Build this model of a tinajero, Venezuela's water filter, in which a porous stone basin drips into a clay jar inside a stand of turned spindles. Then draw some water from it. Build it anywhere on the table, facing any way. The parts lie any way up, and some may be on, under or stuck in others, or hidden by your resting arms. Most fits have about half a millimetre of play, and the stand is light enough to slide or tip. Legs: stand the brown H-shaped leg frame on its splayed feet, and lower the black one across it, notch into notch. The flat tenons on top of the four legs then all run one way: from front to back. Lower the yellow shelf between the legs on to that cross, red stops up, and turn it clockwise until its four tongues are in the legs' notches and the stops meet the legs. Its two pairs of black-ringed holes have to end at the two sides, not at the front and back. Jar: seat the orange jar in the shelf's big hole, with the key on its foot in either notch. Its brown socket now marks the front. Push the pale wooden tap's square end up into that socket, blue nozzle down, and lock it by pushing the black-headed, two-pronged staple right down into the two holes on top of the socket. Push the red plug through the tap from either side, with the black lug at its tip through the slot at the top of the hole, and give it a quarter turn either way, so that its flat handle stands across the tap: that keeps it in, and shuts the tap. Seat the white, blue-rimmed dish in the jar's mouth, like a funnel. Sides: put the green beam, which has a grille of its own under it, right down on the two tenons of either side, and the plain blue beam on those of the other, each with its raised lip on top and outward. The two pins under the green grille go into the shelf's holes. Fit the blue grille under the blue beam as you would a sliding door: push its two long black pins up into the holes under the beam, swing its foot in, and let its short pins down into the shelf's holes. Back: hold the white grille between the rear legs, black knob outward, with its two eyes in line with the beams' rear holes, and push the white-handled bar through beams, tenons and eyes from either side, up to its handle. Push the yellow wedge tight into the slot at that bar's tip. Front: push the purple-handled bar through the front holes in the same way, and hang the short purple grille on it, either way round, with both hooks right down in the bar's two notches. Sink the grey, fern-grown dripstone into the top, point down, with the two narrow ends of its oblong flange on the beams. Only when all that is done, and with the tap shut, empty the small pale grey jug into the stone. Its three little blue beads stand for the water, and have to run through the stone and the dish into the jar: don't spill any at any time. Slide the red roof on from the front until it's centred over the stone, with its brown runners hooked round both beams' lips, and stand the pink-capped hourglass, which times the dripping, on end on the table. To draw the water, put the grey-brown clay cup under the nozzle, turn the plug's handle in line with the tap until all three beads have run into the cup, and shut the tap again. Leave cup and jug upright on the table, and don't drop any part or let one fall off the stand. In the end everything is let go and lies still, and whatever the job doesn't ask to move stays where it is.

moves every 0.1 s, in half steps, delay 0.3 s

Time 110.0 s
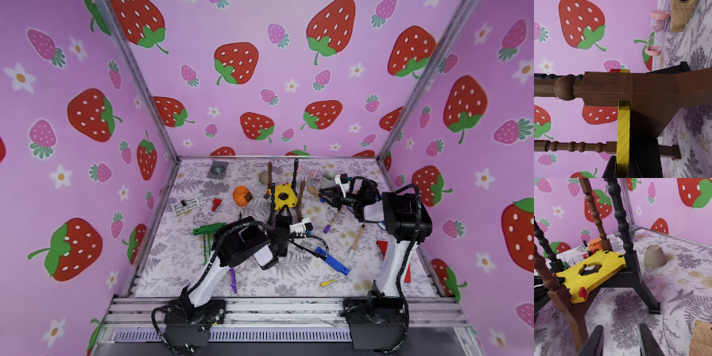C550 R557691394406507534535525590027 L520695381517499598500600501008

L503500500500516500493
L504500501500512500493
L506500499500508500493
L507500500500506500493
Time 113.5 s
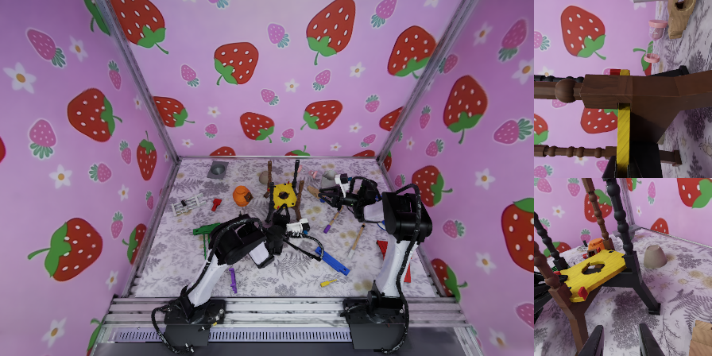C550 R557691394406507534535525590027 L520695382525499597501600500008

L493500500500512500493
L493500500499508502493
L493500500499506502493
L494500501
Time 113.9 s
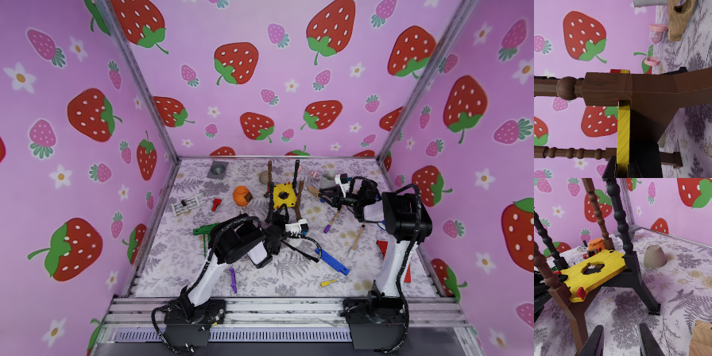C550 R557691394406507534535525590027 L519695382528499596501600501008

L494500501
L494500501
L494500501
hold
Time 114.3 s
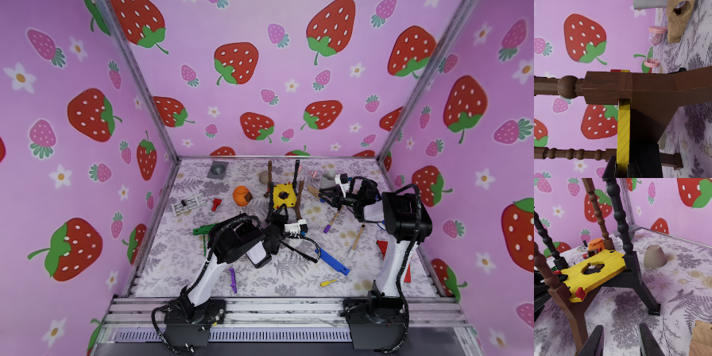C550 R557691394406507534535525590027 L519695382530499595501600501008

hold
hold
hold
L497500500500502500493
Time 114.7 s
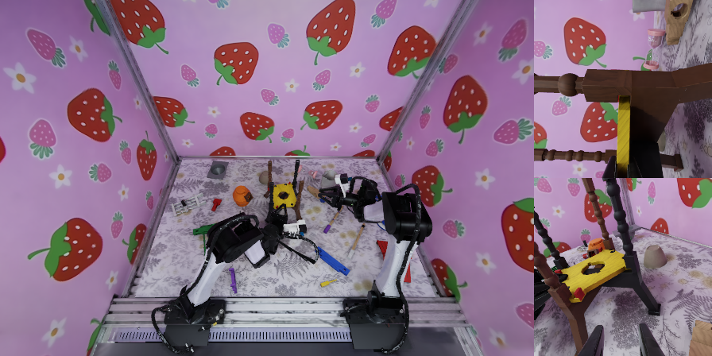C550 R557691394406507534535525590027 L519695382532499595501600501008

L494500501
L494500501500506500493
L494500501500506500493
L494500501501508498493
L494500501501508498493
L496500502501508498493
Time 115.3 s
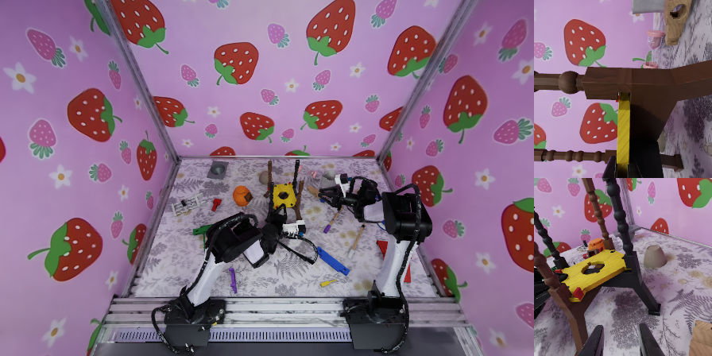C550 R557691394406507534535525590027 L518695382534500594500600500008

L496500502500508500493
L496500502500508500493
L496500502500508500493
L496500502501508498493
